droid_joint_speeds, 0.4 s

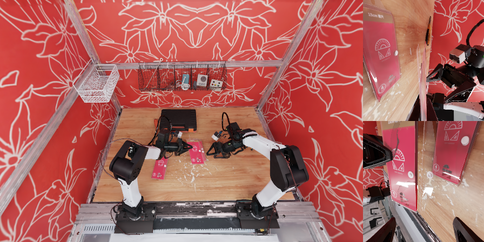R joints 15 97 61 -48 -48 8, 262 -106 115, -11 75 -65, 13 -64 -76, 79. L joints -23 106 45 28 55 -63, 317 18 107, 12 -95 -30, 6 -29 95, 8. Camera -131 61 897, 64 1 -77, -1 -100 -2

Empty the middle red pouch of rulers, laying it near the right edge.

[0.93, 0.07, 0.50, -0.33, 0.95, 0.86, 0.00, 0.01, 0.00, -0.01, 0.00, 0.00, 0.01, 1.00]
